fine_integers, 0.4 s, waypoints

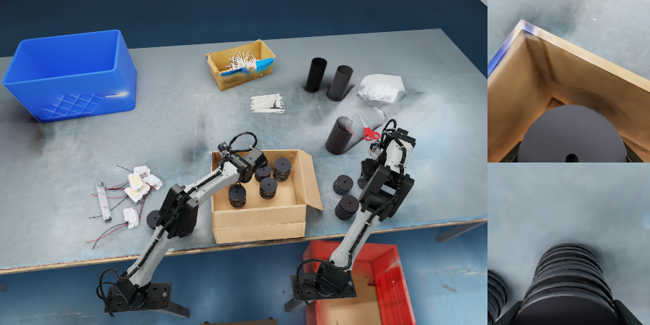R 384 -582 60, 3 0 -100, -15 -99 0, 68. L 450 7 80, 61 37 -70, 49 -87 -4, 67. Camera -125 -37 996, 55 -3 -84, -6 -100 0
38380,-58200,6039,31321,-2294,518,6760,44980,749,8041,-26180,-6678,-10847,6701

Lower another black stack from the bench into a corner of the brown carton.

38256,-57794,10501,31176,-2282,931,2639,44856,819,7020,-26175,-6646,-10813,7924
